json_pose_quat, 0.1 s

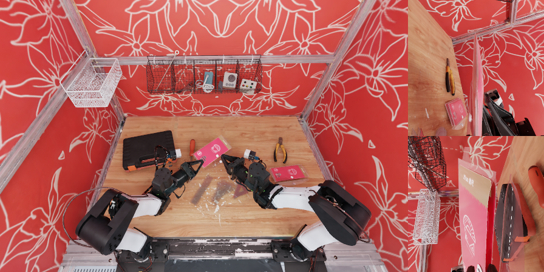R 324 -27 175, 77 63 -10, -8 -5 -100, 11. L 298 77 175, 65 -76 -1, -23 -20 95, 9. Camera -133 58 875, 64 0 -77, 0 -100 -1
{"right": {"position": [0.324, -0.027, 0.175], "rotation": [0.608, -0.666, 0.323, -0.286], "gripper": 0.011}, "left": {"position": [0.298, 0.077, 0.175], "rotation": [0.616, 0.696, 0.139, 0.341], "gripper": 0.009}}

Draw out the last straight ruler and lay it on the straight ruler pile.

{"right": {"position": [0.322, -0.028, 0.164], "rotation": [0.603, -0.673, 0.321, -0.283], "gripper": 0.010}, "left": {"position": [0.297, 0.076, 0.176], "rotation": [0.605, 0.701, 0.121, 0.357], "gripper": 0.005}}
